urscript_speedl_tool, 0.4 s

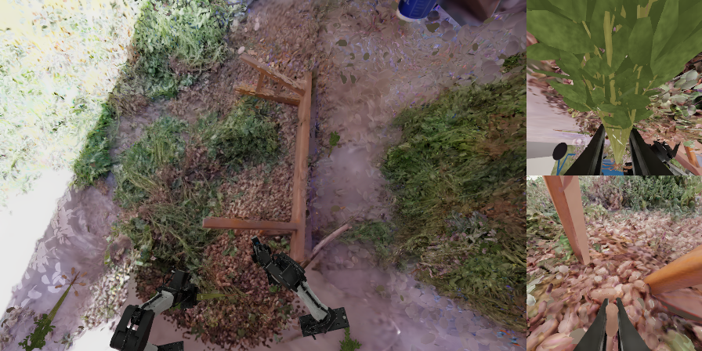R -45 1465 340, -44 46 77, 87 -1 50, 11. L -306 1442 80, 42 91 0, -2 2 100, 30. Camera 1520, 0 89 45, 100 0 0

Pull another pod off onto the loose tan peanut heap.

speedl(in_tool([-0.002, -0.001, -0.001, -0.01, -0.01, 0.01]), a=5) # right
rq_move(233) # right
speedl(in_tool([0.000, 0.000, 0.000, 0.00, 0.00, 0.00]), a=5) # left
rq_move(254) # left
